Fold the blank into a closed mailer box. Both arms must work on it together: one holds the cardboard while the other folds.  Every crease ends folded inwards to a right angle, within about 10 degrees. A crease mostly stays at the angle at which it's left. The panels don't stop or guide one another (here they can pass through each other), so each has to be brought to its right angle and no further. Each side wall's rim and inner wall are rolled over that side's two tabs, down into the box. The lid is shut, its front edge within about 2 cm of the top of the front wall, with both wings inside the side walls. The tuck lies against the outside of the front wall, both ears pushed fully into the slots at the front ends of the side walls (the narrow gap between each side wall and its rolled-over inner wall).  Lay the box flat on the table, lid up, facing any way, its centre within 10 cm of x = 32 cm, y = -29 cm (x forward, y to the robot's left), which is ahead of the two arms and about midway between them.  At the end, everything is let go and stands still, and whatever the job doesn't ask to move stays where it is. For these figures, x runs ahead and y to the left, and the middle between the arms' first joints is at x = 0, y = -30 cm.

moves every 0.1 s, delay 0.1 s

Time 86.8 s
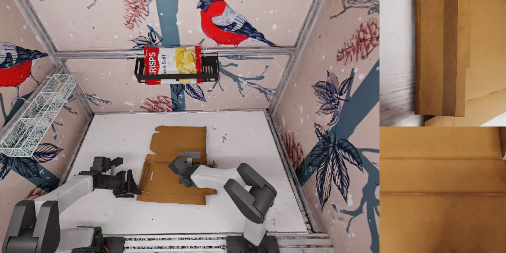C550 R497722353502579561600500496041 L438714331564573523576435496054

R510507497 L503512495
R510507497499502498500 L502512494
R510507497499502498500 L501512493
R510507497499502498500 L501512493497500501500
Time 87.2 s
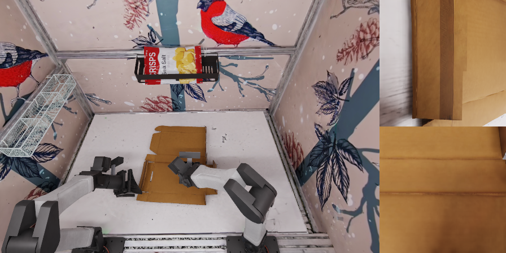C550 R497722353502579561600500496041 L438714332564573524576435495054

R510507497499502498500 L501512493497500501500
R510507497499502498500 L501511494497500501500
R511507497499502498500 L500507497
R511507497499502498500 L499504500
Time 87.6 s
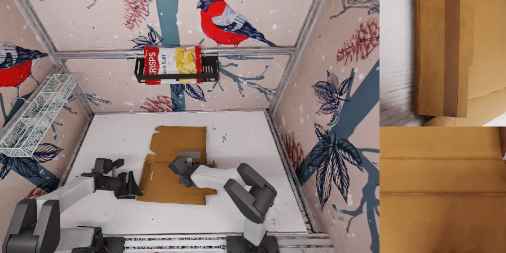C550 R497722353502579561600500496041 L439716330564573523576435496054

R510507497499502498500 L499502501
R510507497499502498500 L499502500
R510507497 L499502500
R510507497499502498500 L499501499
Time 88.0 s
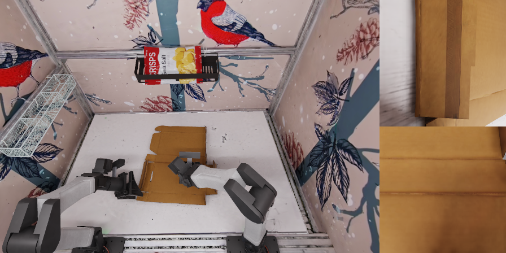C550 R497722353502579561600500496041 L439717330564573523576435497054

R510507497499502498500
R510507497499502498500
R511507497499502498500
R511507497499502498500 L504500499
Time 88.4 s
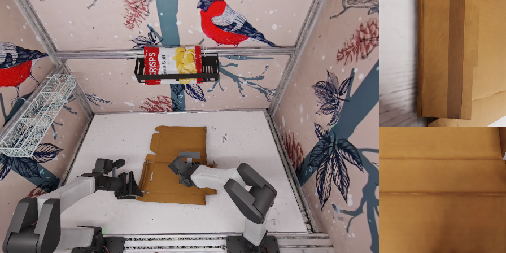C550 R497722353502579561600500496041 L439717330563574523576435497054

R510507497499502498500 L508500499
R510507497499502498500 L511500499
R510507497 L512499500
R510507497 L509498502
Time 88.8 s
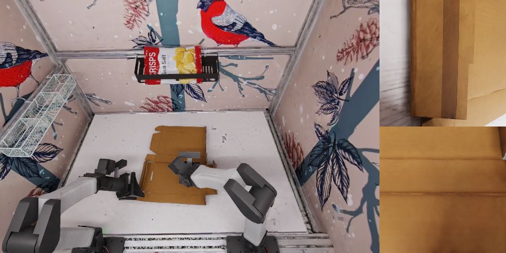C550 R497722353502579561600500496041 L441718330563574521577436497054

R510507497499502498500 L508498501
R510507497499502498500 L506497501
R510507497499502498500 L505496502
R510507497 L507492501
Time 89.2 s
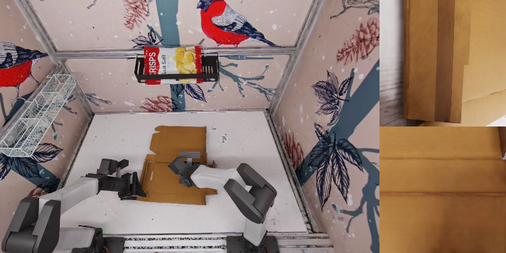C550 R497722353502579561600500496041 L443718330563575521577436498054

R511507497499502498500 L508488501
R511507497499502498500 L509484502
R510507497499502498500 L509480504503499499500
R510507497499502498500 L511479504
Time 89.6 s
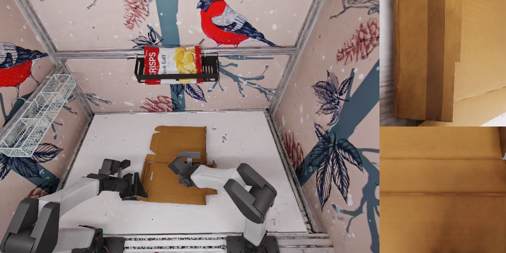C550 R497722353502579561600500496041 L445717329563575521577436498054

R510507497499502498500 L511479504
R510507497499502498500 L511480505
R511507497499502498500 L510481506
R510507497499502498500 L507483507
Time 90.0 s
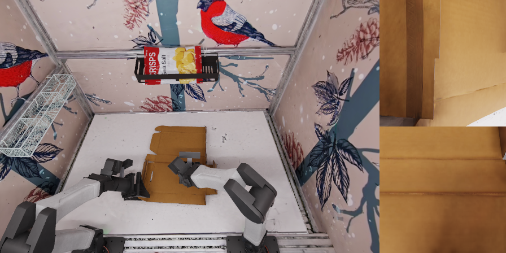C550 R497722353502579561600500496041 L448715328563575521577437497054

R510507497 L507484507
R510507497499502498500 L507484507
R510507497 L509485507
R510507497499502498500 L509485507503500498500
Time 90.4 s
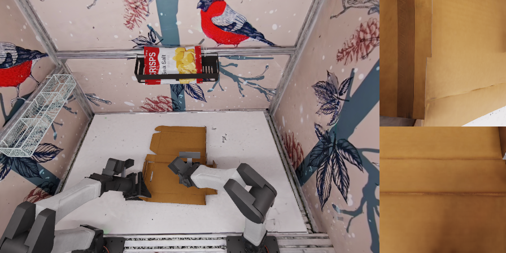C550 R497722353502579561600500496041 L449714327562576520578437499054

R511507497499502498500 L508485508503499498500
R511507497499502498500 L508485509504499498500
R510507497499502498500 L507484510504499498500
R510507497 L506484511505500497500
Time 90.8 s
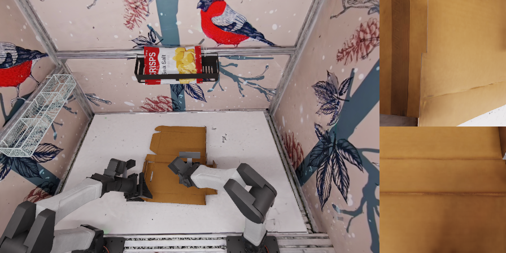C550 R497722353502579561600500496041 L451714327561577519578437500054

R510507497 L505484512505500497500
R511507497499502498500 L505484512505500497500
R510507497499502498500 L505484512505500497500
R510507497499502498500 L504486510505500497500
